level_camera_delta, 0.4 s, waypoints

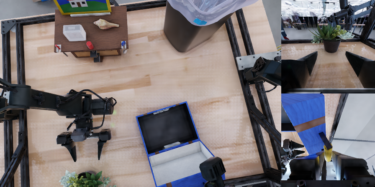R 146 497 -177, -58 80 -18, 29 -1 -96, 15. L -185 657 -107, 7 21 -98, -100 -1 -8, 78. Camera 697, 0 98 18, 100 0 0

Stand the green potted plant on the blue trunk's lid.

R490481535500499500485 L499502489500501499501
